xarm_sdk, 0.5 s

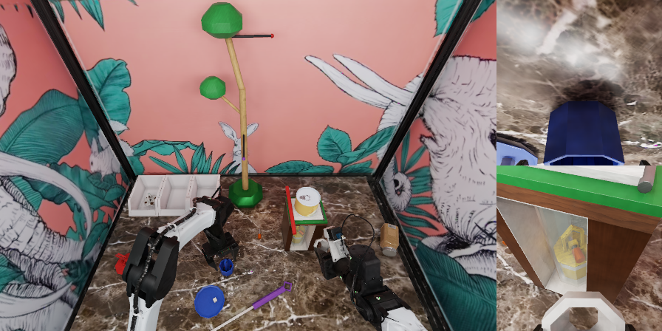R 314 -211 142, 81 29 -50, 34 -94 1, 45. L 310 108 45, -31 -19 -93, 50 -87 1, 64. Camera -48 15 882, 70 1 -71, 0 -100 -1
right.set_servo_cartesian([314.3, -210.7, 141.6, 179.4, -60.0, 20.5])
right.set_gripper_position(421)
left.set_servo_cartesian([309.8, 107.7, 45.1, 179.3, 21.1, 29.4])
left.set_gripper_position(593)

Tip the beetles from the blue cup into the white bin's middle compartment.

right.set_gripper_position(0)
left.set_servo_cartesian([306.0, 104.0, 25.6, 179.6, 21.9, 29.6])
left.set_gripper_position(594)
